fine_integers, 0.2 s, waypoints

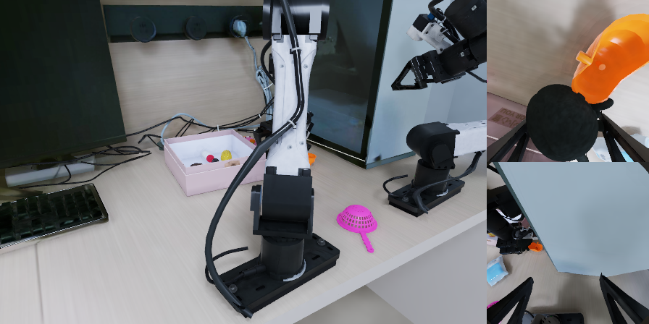R 111 -253 230, 83 -2 -55, 0 -100 3, 92. L 289 -30 34, 11 7 -99, -97 -20 -12, 89. Camera -304 495 377, 75 -53 -41, -58 -82 0
11070,-25315,23025,27422,216,14751,9180,28866,-3043,3433,-23470,19029,-634,8882

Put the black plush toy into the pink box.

11079,-25314,23035,27418,212,14756,9180,29516,-3755,3815,-23674,18889,-947,8901
